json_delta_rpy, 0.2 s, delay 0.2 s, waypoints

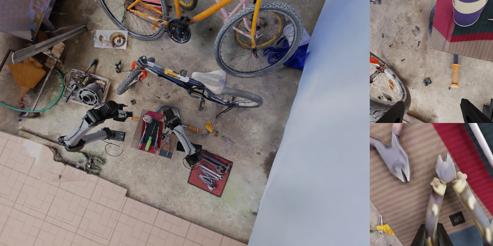R 129 -171 301, -19 16 -97, 53 84 3, 15. L 194 155 374, 32 -36 -88, -95 -13 -29, 72. Camera 99 -269 1445, 8 1 -100, 17 -99 1

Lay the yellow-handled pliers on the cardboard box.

{"right": {"position": {"x": -2.8, "y": -0.8, "z": -5.7}, "rotation": {"roll": -1.2, "pitch": 1.6, "yaw": -0.5}, "grip": 0.00}, "left": {"position": {"x": -0.2, "y": 0.3, "z": -0.1}, "rotation": {"roll": -0.2, "pitch": 0.4, "yaw": 0.0}, "grip": 0.79}}
